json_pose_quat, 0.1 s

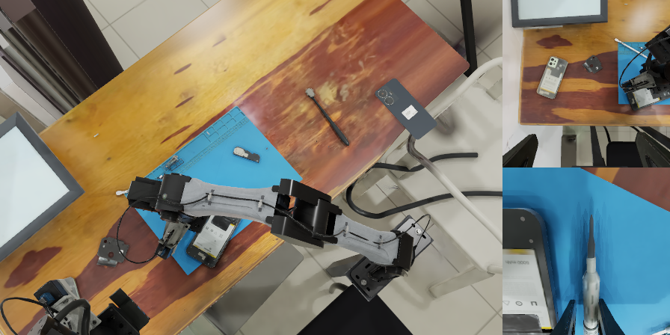R 372 60 17, 0 0 -100, 93 37 0, 22. L 276 277 326, 48 2 -87, 2 -100 -1, 92. Camera 152 61 1090, 20 -17 -97, -65 -76 0
{"right": {"position": [0.372, 0.060, 0.017], "rotation": [0.000, 0.561, 0.828, -0.002], "gripper": 0.022}, "left": {"position": [0.276, 0.277, 0.326], "rotation": [0.006, -0.968, -0.008, -0.250], "gripper": 0.092}}

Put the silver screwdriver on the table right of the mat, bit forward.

{"right": {"position": [0.368, 0.057, 0.011], "rotation": [-0.002, 0.561, 0.828, -0.010], "gripper": 0.021}, "left": {"position": [0.276, 0.276, 0.326]}}
